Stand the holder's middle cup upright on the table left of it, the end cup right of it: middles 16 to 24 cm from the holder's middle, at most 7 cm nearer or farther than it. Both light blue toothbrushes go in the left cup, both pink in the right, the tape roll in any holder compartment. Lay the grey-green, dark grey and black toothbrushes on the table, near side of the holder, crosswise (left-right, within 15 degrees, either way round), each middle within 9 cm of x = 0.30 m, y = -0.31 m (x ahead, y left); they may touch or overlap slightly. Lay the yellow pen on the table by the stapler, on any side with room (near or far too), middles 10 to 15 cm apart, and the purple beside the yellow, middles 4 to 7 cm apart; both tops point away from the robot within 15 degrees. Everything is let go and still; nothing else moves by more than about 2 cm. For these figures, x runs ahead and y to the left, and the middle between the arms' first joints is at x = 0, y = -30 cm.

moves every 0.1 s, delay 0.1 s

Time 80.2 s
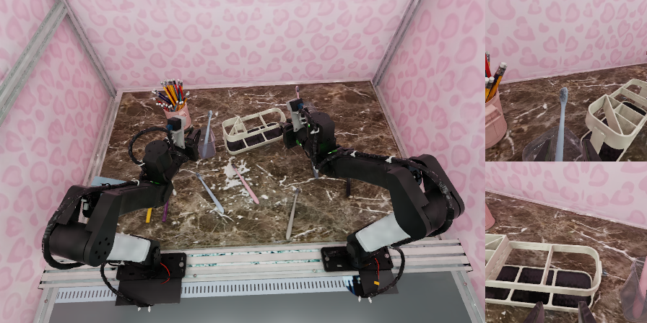C558 R529676396456539581588499548026 L461671386535514593593490466024

R475506477485504492500 L484523476479486500500
R475507477485504492500 L483523476480486501500
R474511477484504492505 L483524476480486501505
R474516478483505492505 L483524476480486501505
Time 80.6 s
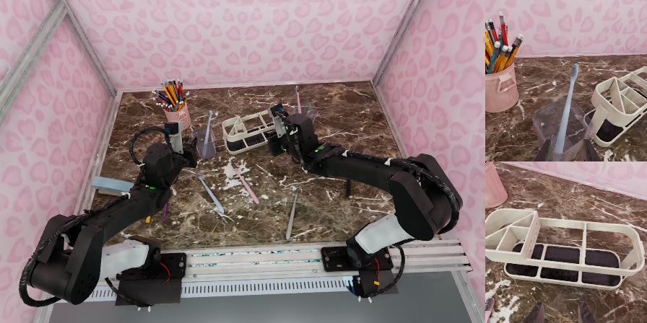C558 R519678389459552575587499549027 L458674380526526593596485477025

R475520477483504491500 L484521477481486501500
R476521477483504491500 L485518479483487501500
R476521477484504491500 L486514481485487500500
R476520478484504491500 L486511482487487500500
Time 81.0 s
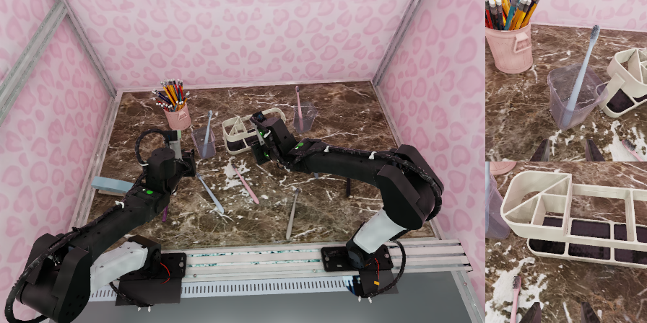C558 R509685381464568564587500549030 L455681373516543589598484490028

R478524479484503491500 L488510484488487500500
R481525480485503492500 L489508487489488500500
R484525482486503492500 L490507490491489500500
R489518485489503494500 L491504493493490499500
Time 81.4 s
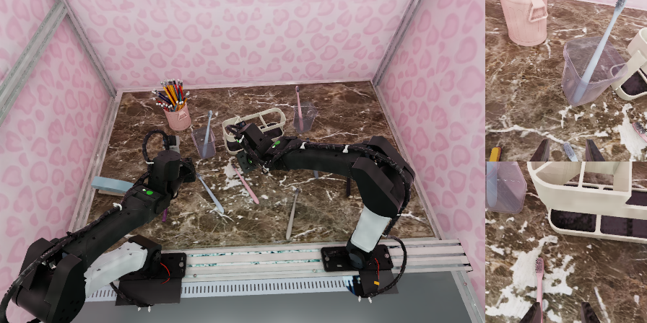C558 R501695375471580552587499549030 L453686369508554584599483501028

R492514489491502495500 L493503495495492500500
R495511492492501497500 L495500497496493500500
R494511494493501497500 L497498498497494500500
R494509494494500498500 L498496499498495499500
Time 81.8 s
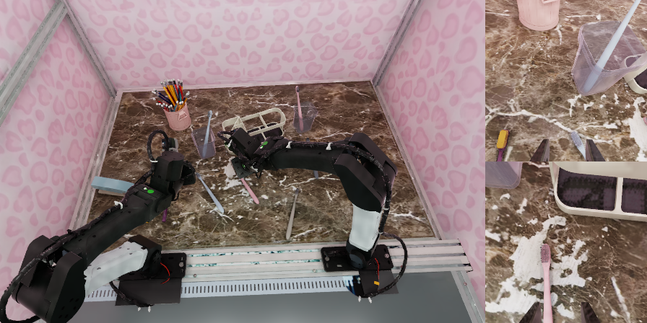C558 R498702372478587544588498547030 L451690367503560580598484508028

R494506495495500499500 L498496499499495499500
R494504495495499499500 L498496499499495500500
R493503496496499499500 L498495499499496500500
R493503496496499499500 L498495500499496500500
